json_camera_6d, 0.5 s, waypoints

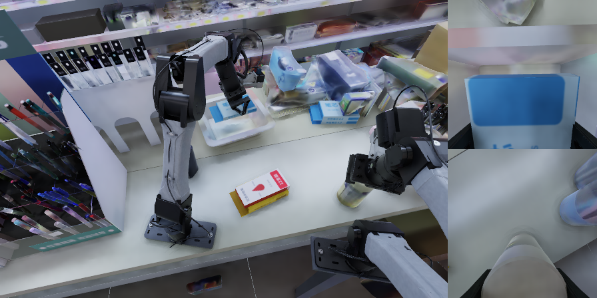R 358 72 562, 22 25 94, 94 22 -28, 64. L 53 -162 805, 31 55 78, 31 72 -63, 90. Camera 630, -9 -63 -77
{"right": {"position": [0.358, 0.072, 0.562], "rotation": [0.274, -0.943, 0.189, 0.936, 0.216, -0.280], "gripper": 0.064}, "left": {"position": [0.053, -0.162, 0.805], "rotation": [0.902, -0.429, -0.052, 0.305, 0.717, -0.627], "gripper": 0.090}}

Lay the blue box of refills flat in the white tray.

{"right": {"position": [0.358, 0.073, 0.562], "rotation": [0.274, -0.943, 0.189, 0.936, 0.216, -0.280], "gripper": 0.050}, "left": {"position": [0.053, -0.139, 0.838], "rotation": [0.899, -0.434, -0.050, 0.313, 0.719, -0.620], "gripper": 0.075}}
